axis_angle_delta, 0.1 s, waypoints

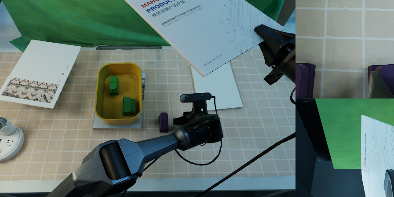R 328 -214 432, 85 53 2, -1 4 -100, 4. L 340 -140 37, 55 4 -83, 5 -100 -1, 25. Camera -4 5 732, 52 1 -86, 1 -100 -1

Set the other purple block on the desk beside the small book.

right position: 0.0 0.0 0.0; rotation: 0.31 0.69 -0.65 0.8; gripper: 0.0
left position: 0.1 -0.7 0.2; rotation: -0.62 -0.78 0.03 1.0; gripper: 1.2
